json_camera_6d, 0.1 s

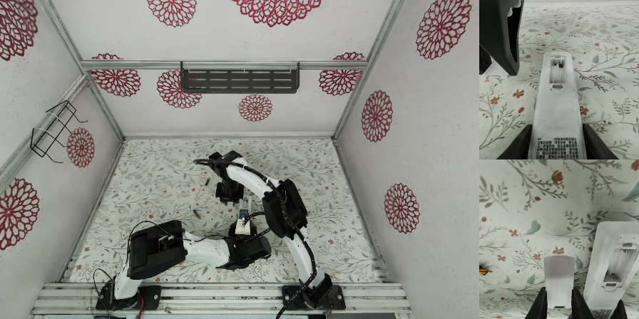R -38 174 912, -3 69 73, 100 7 -2, 24. L 17 250 891, 8 -39 92, 100 6 -6, 49. Camera 887, 0 -64 -77
{"right": {"position": [-0.038, 0.174, 0.912], "rotation": [0.062, -0.724, 0.687, 0.998, 0.066, -0.021], "gripper": 0.024}, "left": {"position": [0.017, 0.250, 0.891], "rotation": [0.030, -0.920, -0.391, 0.997, 0.057, -0.059], "gripper": 0.049}}

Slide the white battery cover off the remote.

{"right": {"position": [-0.043, 0.185, 0.939], "rotation": [0.085, -0.756, 0.649, 0.996, 0.066, -0.054], "gripper": 0.023}, "left": {"position": [0.019, 0.266, 0.907], "rotation": [0.037, -0.914, -0.405, 0.996, 0.068, -0.062], "gripper": 0.006}}
